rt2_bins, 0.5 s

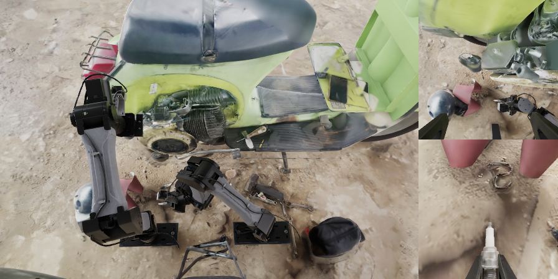R 165 178 15, 0 77 -64, 100 -2 -2, 18. L 277 258 491, 47 1 -88, 3 -100 0, 92. Camera -155 8 1142, 51 -2 -86, -2 -100 2

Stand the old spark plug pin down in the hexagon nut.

0 139 112 144 63 120 141 255 128 128 128 128 128 128 0
